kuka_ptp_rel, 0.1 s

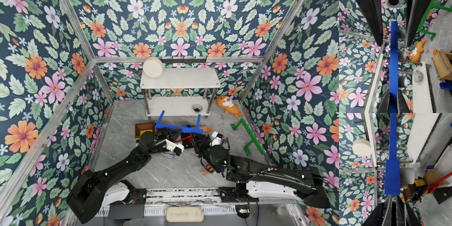R joints 71 55 41 -1 41 99, 215 -45 296, 87 46 -20, -17 -11 -98, 32. L joints -38 66 30 38 23 78, 257 22 281, 49 -87 1, -16 -10 -98, 11. Camera -125 84 908, 63 -1 -78, -2 -100 0

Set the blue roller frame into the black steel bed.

R: PTP_REL {A1 0.28, A2 0.84, A3 3.75, A4 -5.43, A5 -0.98, A6 -0.83}
R: GRIP(32.4)
L: PTP_REL {A1 -0.02, A2 0.04, A3 -0.03, A4 -0.30, A5 0.03, A6 -0.06}
L: GRIP(0.0)
